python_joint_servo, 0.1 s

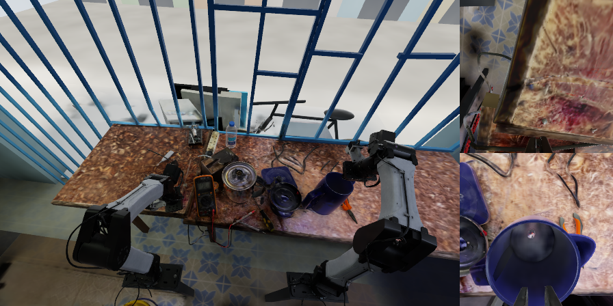R joints -20 96 103 -79 -5 -17, 343 -421 254, 33 -3 -94, -6 -100 2, 16. L joints -7 86 51 -48 4 -113, 265 264 61, 12 -9 -99, 96 26 9, 5. Camera -83 30 858, 65 2 -76, 6 -100 2
right.servo_j([-0.352, 1.676, 1.800, -1.371, -0.080, -0.291])
right.gripper.move(0.016)
left.servo_j([-0.127, 1.503, 0.891, -0.832, 0.072, -1.971])
left.gripper.move(0.005)

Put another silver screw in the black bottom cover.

right.servo_j([-0.537, 1.615, 1.659, -1.115, -0.259, -0.414])
right.gripper.move(0.025)
left.servo_j([-0.231, 1.427, 0.902, -0.882, -0.014, -1.902])
left.gripper.move(0.000)
